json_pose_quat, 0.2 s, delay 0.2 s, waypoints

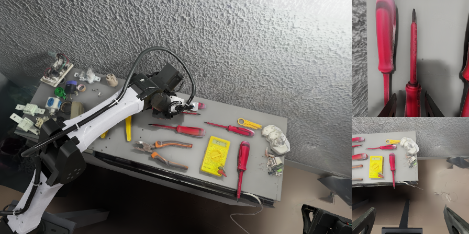R 273 -352 319, 50 1 -87, 0 -100 -1, 92. L 506 44 27, 25 -21 -95, -96 -17 -21, 36. Camera 216 -70 750, 34 11 -93, 31 -95 0
{"right": {"position": [0.273, -0.352, 0.319], "rotation": [0.005, -0.966, 0.001, -0.260], "gripper": 0.092}, "left": {"position": [0.506, 0.044, 0.027], "rotation": [0.003, -0.746, 0.646, -0.162], "gripper": 0.036}}

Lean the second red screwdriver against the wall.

{"left": {"position": [0.504, 0.047, 0.019], "rotation": [0.001, -0.748, 0.645, -0.155], "gripper": 0.000}}
